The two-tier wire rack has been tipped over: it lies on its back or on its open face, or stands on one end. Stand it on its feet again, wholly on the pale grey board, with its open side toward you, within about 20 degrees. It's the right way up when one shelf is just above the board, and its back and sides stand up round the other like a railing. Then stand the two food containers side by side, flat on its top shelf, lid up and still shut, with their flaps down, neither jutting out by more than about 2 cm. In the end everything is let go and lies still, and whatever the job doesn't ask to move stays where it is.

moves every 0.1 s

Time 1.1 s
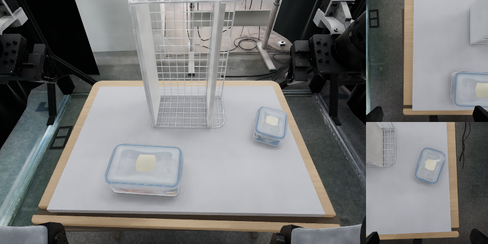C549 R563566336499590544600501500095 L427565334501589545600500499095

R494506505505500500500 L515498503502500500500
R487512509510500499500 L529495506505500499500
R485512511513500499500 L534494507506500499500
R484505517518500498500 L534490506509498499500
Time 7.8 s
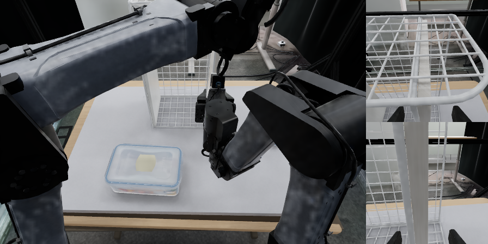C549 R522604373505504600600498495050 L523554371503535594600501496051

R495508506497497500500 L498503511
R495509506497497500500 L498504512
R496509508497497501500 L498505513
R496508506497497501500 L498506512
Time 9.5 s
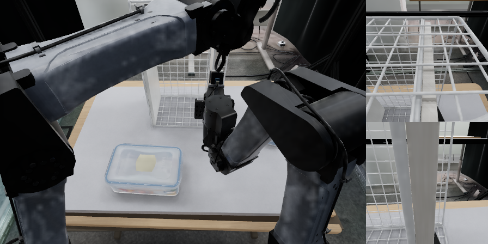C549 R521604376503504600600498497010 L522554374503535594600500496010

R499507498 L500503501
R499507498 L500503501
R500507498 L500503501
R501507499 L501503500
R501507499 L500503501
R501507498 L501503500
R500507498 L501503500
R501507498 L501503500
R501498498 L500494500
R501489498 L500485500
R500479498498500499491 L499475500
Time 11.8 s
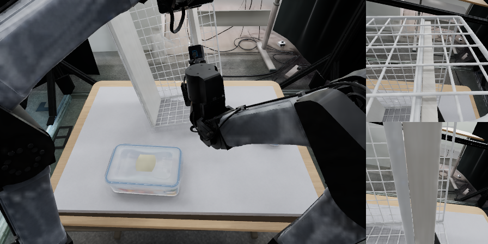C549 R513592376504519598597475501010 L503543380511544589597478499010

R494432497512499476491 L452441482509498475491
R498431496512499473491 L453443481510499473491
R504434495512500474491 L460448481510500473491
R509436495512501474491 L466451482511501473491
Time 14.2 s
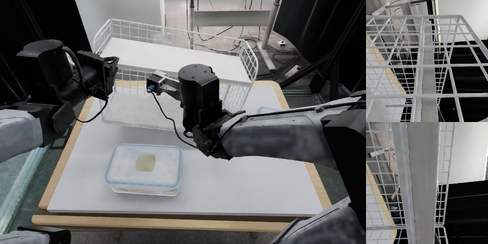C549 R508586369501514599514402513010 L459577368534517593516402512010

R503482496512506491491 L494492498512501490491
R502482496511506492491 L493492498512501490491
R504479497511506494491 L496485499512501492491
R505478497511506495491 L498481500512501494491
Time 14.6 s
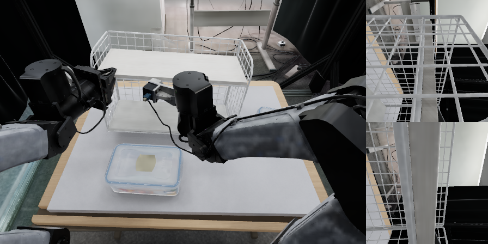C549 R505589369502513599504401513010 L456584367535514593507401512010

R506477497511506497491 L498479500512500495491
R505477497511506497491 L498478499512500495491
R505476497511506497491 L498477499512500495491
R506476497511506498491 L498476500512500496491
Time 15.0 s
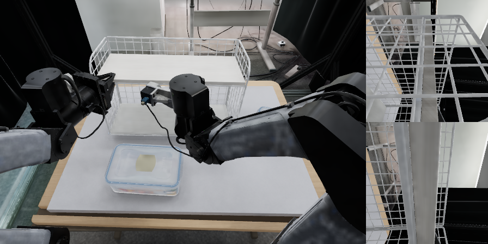C549 R504591369502513599500401513010 L455588367535513593503401512010

R506476497511506498491 L499475500512500496491
R506475498511506498491 L499475500512500496491
R506475498511506498491 L498475500512500496491
R507474498511506499491 L500472501512500497491
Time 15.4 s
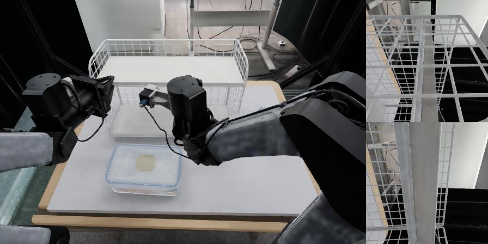C549 R503592368502512599498401512010 L454590367536511593501401511010

R508474498511506499491 L501471500512500497491
R508473498511505499491 L501471500511499497491
R508473498511505499491 L501471500511499498491
R508473498511505499491 L501470500510499498491
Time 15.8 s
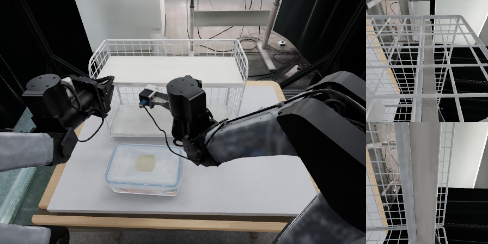C549 R503592368503512599498401512010 L454590367536510593501401511010

R508473498510505500491 L501470500510499498491
R508473499510505500491 L501471500510499498491
R508473499510505500491 L501471500510499498491
R508473499510505500491 L500472500510499498491
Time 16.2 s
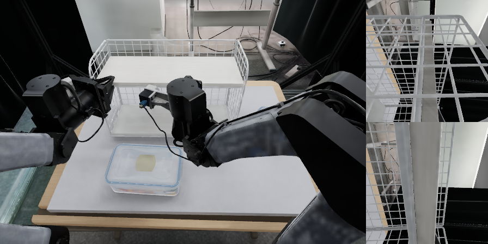C549 R503592368503511599498401511010 L454590367536510593501401511010

R507474499510504500491 L499472500510499498491
R506474500510504500491 L498473500510499498491
R505474501509503500491 L498473500510499498491
R504475502508503501491 L498474500509499498491
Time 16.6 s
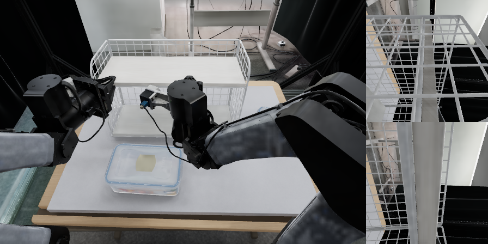C549 R504591367505509599497400509010 L455589367537510592500401511010

R502477502508502501490 L498474501509498499491
R501480502507501502490 L498477501509499499491
R501483502505501502490 L498480502508499500491
R501488502503500503490 L498484502507499500491
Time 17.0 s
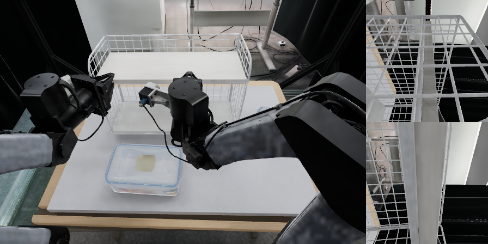C549 R504588367506505600495400505010 L454587366537507593499400508010

R501490502502500503490 L498486502506499500491
R501491502502500503490 L498486502506499500491
R501491502502500503490 L498486502506499500491
R500492502502500503490 L499486502506499501491
R501492501502500503490 L499486502506499501491
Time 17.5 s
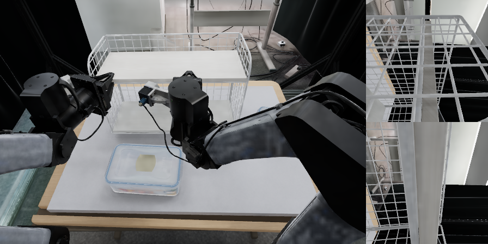C549 R504587368506504600495400504010 L454587366537507593498400508010

R501493501502500503490 L499487502506499501491
R501494501502500503490 L499488502506500501491
R501495500501500503490 L499489501505500501491
R501496500501500503490 L500490501505500501491
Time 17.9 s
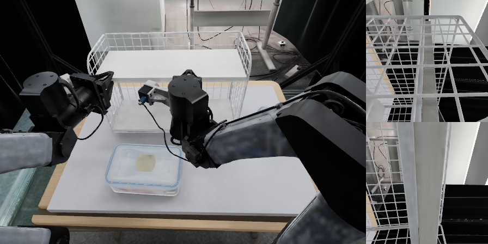C549 R504587368506504600495400504010 L454586367536506593498400507010

R501496500 L499490501505500501491
R501497500 L500491501505500500491
R501497500 L500491501505500500491
R501497500 L500491500505500500491
R501497500 L500491500505500500491
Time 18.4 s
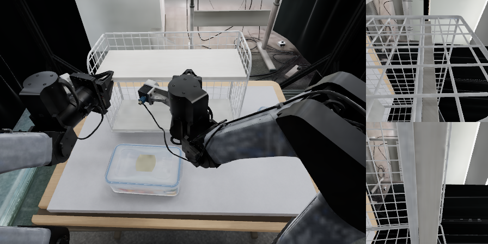C549 R504586368506504600495400504010 L454586367536506593498400507010

R501497500 L500491500505500500491
R501498500 L500491500505500500491
R500498500 L499491500505500500491
R500497500 L499491501505500500491
R500497500 L499491500505500500491
R500497500 L499491500505500500491
R500501499503500502490 L500494500506500500491
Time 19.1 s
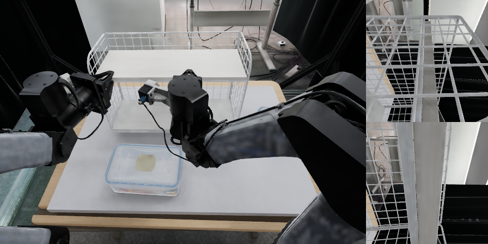C549 R504587368506504600496400504010 L454586367536506593499400507010

R500504498504500502490 L500497499507500501491
R501508497505500502490 L500500498508500501491
R500513497506500502490 L499505496508499501491
R499519496505499501490 L498512494507499501491
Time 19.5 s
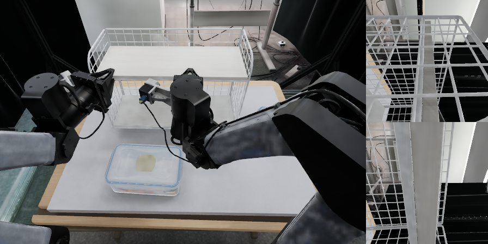C549 R504586368506501600497400501010 L455585368538500593499400501010

R499523496504499501491 L498517494505499500491
R499520496503499501491 L498514493503499500491
R499516495503499501491 L498510493504499500491
R499514495504499501491 L498508493504499500491
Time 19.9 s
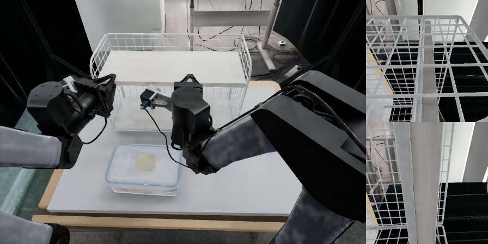C549 R504590368506499600497400500010 L455589368538499593500400499010

R499515495503499501491 L497509493503499500491
R499518495 L497512493
R499519495 L498514493
R499518495 L498513493
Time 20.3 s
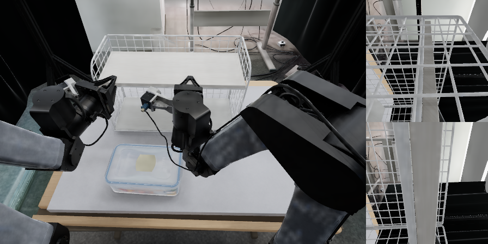C549 R505592368506498600497400498010 L455590368538498593500400497010

R499516495 L498511493
R499513495 L497508493
R499511495 L497506493
R499511495 L498506493
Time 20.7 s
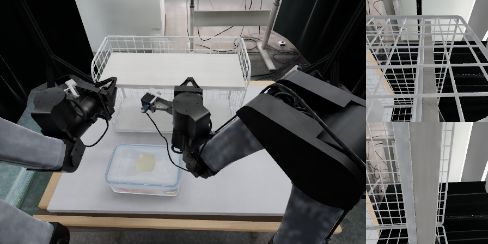C549 R504593368506498600498400498010 L455591367538497593500400497010

R499512495 L497507493
R499511496 L498506494
R500506497 L498502496
R501505498 L499500498
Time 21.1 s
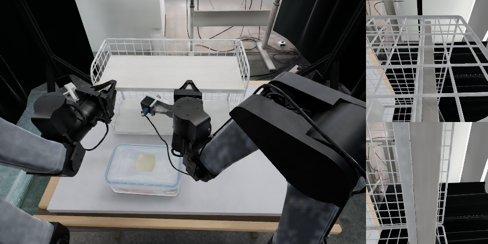C549 R504594367506497600498400497010 L455593366537497593500400497010

R501504499
R501504499
R501504499
R501504500
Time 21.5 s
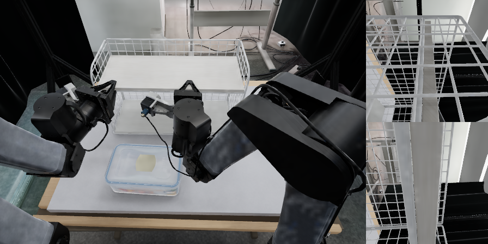C549 R504594367505496600498400496010 L455593366537497593500400497010

R501504500
R501504500
R501504500
R501504500
R500504500
R500504500
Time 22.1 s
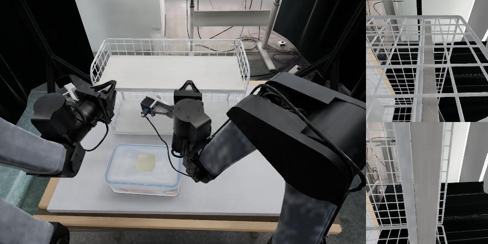C549 R504594367505496600498400496010 L454593366537497593500400497010

R501504499499500500540 L500500499501500500540
R501504499499500500540 L500500499501500500540
R498507497498499498540 L500503497499500500540
R485518495493494493540 L505517496493501501540
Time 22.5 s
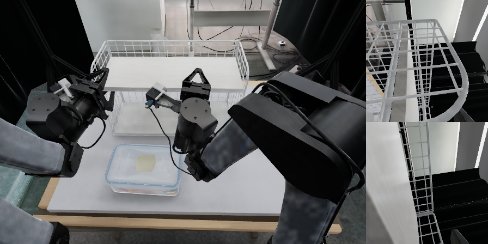C549 R509589367514489598506401488064 L452586366535487593499401487065

R482522488491493491540 L502520488492501501540
R481524481490493490521 L500529482488502501520
R478524472490492489500 L498538474485503501500
R478519468491492490500 L499540470484505501500
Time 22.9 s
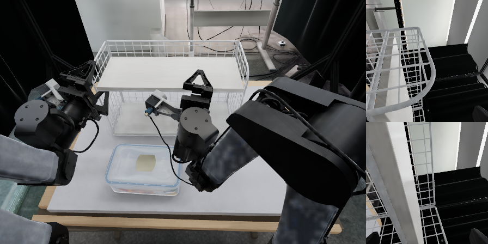C549 R509591361514490599507401489094 L448583360530482594499402481094

R480516470492493491500 L503540470483507503500
R482516473491494492500 L507541473482509504500
R484518482489495497500 L514545481478514510500
R484520488486496503500 L520559489471518515500
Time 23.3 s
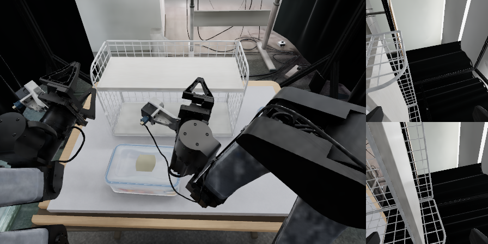C549 R508590353515491599514402489094 L445577351532477592506404474095

R484524494483496507500 L524568494466520519500
R482528496481495509500 L526569496465522520500
R480530497479495510500 L527569494464523520500
R481532497481494503500 L524569492466519513500
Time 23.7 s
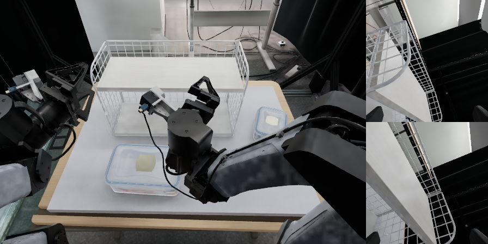C549 R508588352518500598537407493094 L446578352543493590525405481095

R482534496480494503500 L525569488466520513500
R484536495478493504500 L525567483466520514500
R484532494477493508500 L525562480467521516500
R485529492477493512500 L525559474468522517500
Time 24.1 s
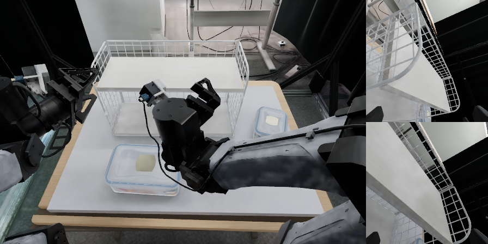C549 R506589352518511598554416499094 L448583352551512585541410488095

R486533490476493512500 L525562468466523518500
R487537489474493512500 L524565461465524517500
R490537488476492505500 L523561462468520511500
R491534486476492506500 L523562456467520511500
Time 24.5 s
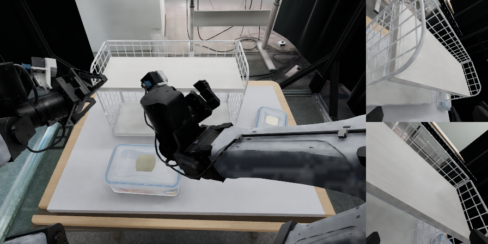C549 R504590352513523596571430507094 L450587350555531577559420491095

R493532486479492500500 L522556458469517505500
R494528486478493504500 L521554452469518507500
R494527486477493508500 L521554446469520509500
R495525486479493505500 L520549449471517506500
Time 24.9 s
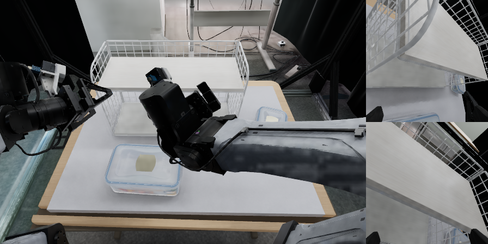C549 R503592352509533594580442512094 L450593346556546569569428492095

R495525483478493507500 L518551443470518508500
R494528481476492509500 L517554436469519510500
R495527482477492505500 L517547441471517506500
R495525480477493507500 L517553441471517506500
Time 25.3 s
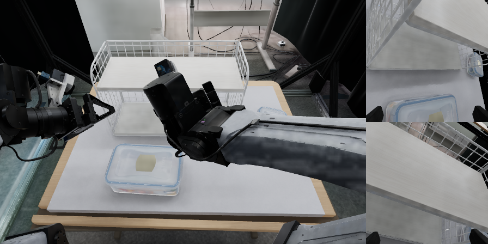C549 R503592352503541591589457516094 L450600340554559559578438490095

R494526478475493510500 L516559441471517506500
R495526478477493506500 L517552445472515503500
R497524478480492501500 L519544448473512499500
R496525476479492503500 L520534451474509495500
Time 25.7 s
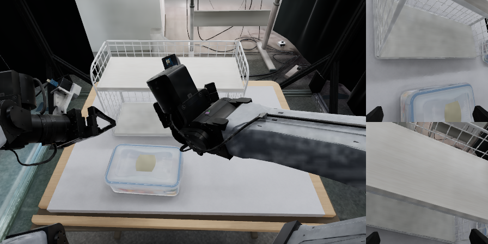C549 R502593352497548588594471519094 L449606337551567554584447487095

R496525474476493508500 L521530453475508494500
R496524473474494512500 L521529454475507493500
R494523470473494515500 L522528454475507492500
R493525467472493516500 L520526456475506492500
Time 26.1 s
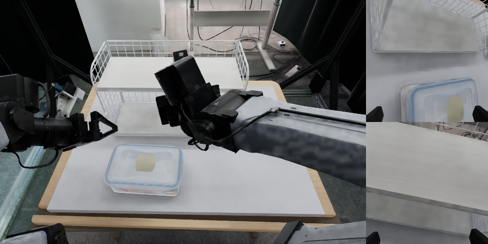C549 R502593351489555583598491519094 L450609334552570549583446487095

R493526463471493517500 L517519461478504492500
R492527460470493517500 L513513467482503493500
R491526457470493518500 L510509472484501494500
R489528453470493518500 L507508476486501496500
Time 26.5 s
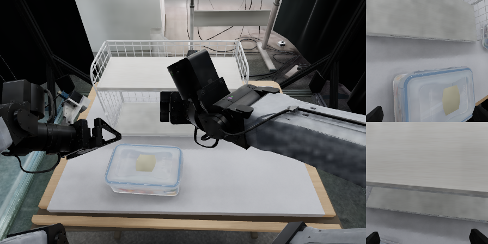C549 R501593348475561575597518518094 L453612330557571542581442489095

R489530450469494518500 L505507480488500497500
R489537445468494518500 L504506484490500498500
R491544441467494517500 L502504488493500498500
R491549440468494515500 L501503491495500499500
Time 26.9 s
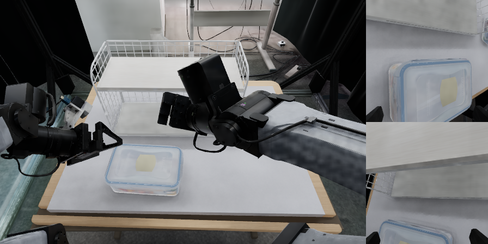C549 R498596341461563567589543512094 L454613326559573536579440493095

R491546444470494514500 L500501495497499500500
R491540450474494512500 L500501498
R491536457477494509500
R492532462480493506500
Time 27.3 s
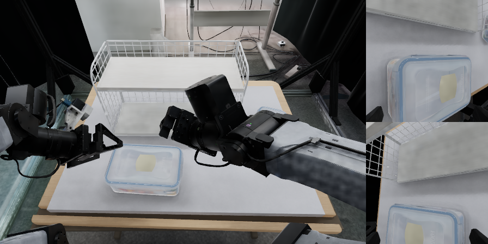C549 R497603334452565559582558503094 L454613325559573534579439494095

R494531465482493503500
R496530466484492501500
R497529467484492500500
R497528468485492499500
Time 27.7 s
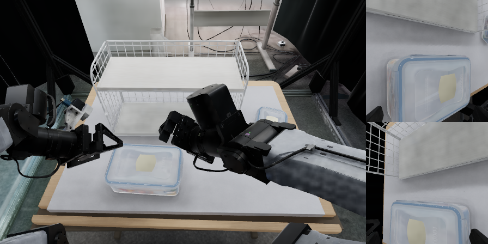C549 R496606333448564557577563499094 L454613325559573535579439495095

R497528468485492499500 L498500501
R498529467485492499500 L498500501
R499527468485491497500
R499524470486491496500
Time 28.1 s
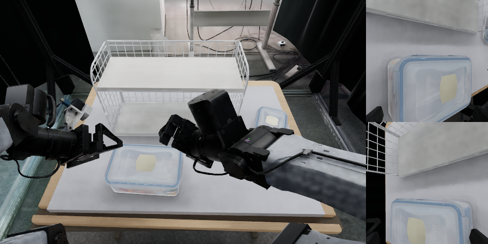C549 R496608332447563556575566497094 L454613325558573535579439495095

R499521471487491495500
R500521471487491495500
R501522471487491494500
R501522471487491494500
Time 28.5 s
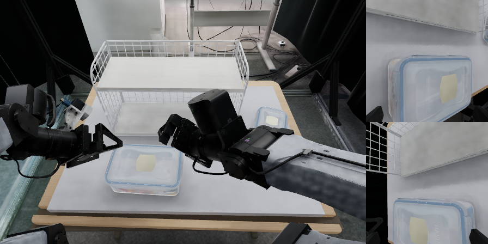C549 R495607332445563555574567497094 L454613325558573535579439495095

R503522472488492494500
R504522475489493493500
R506521478490494493500
R507519483491497493500
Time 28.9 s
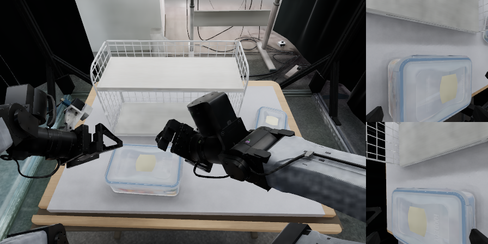C549 R494609328443566549575566498094 L454613325558573535579440495095

R508516488493499494500
R507513491495500495500
R506509495496500496500
R504505497498500498500
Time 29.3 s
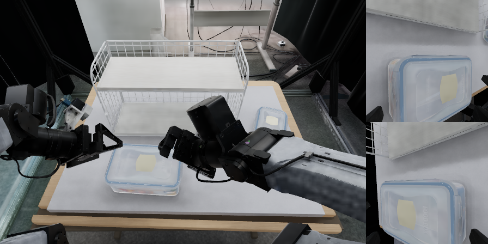C549 R496613325445571545578563496094 L454613325558573535580440494095

R502501500
R500499502
R500498502
R500498502
R500498502
R500498502
R499498502
R499498502
R499498501
R499498501
R498510502 L502512500500501499500
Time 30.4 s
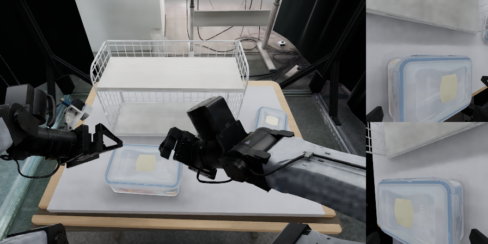C549 R496613325446571544578562496094 L454613325558573535580440494095

R497522502500499500500 L503525501
R494532502 L507536500498501499500
R492537502499497500500 L510539500
R488525505501498501500 L512528503
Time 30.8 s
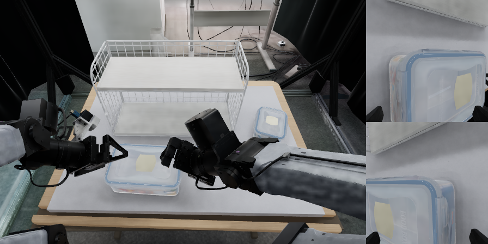C549 R496624324447574541580560494094 L456623324560574532579439495095

R484514505503498503500 L511519505
R482503506504498503500 L510510507
R483500504503499503500 L509506505
R486498503 L509502503
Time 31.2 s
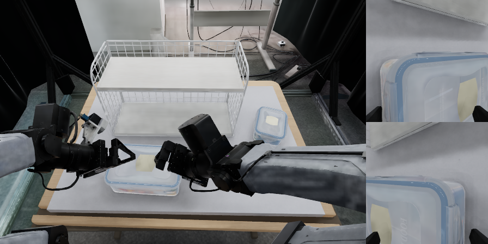C549 R491626325444572541579562498094 L460626325560573533579439492095

R486495503 L509500501
R489488505 L506494501
R492483506 L503489501
R495474506 L502479501
